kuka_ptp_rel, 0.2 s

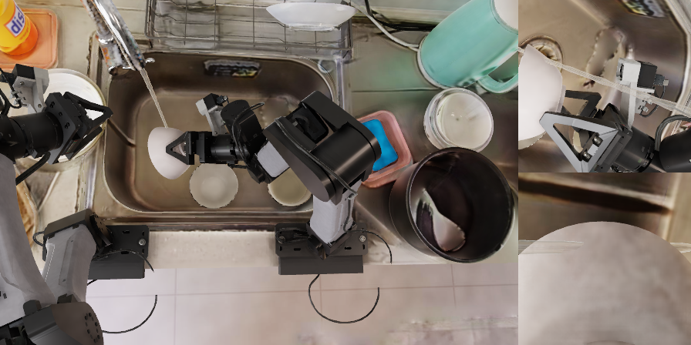R joints 38 112 24 45 -36 46, 204 63 192, 10 83 -55, 18 -56 -81, 91. L joints 23 56 51 -70 44 -18, 201 192 395, 42 -56 -71, 42 -58 70, 40. Camera -5 5 1049, 18 -12 -98, -2 -99 12

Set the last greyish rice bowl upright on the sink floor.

R: PTP_REL {A1 -5.25, A2 -2.10, A3 -2.42, A4 3.97, A5 -7.44, A6 3.88}
R: GRIP(50.5)
L: PTP_REL {A1 3.27, A2 -0.68, A3 -4.99, A4 0.08, A5 5.69, A6 0.49}
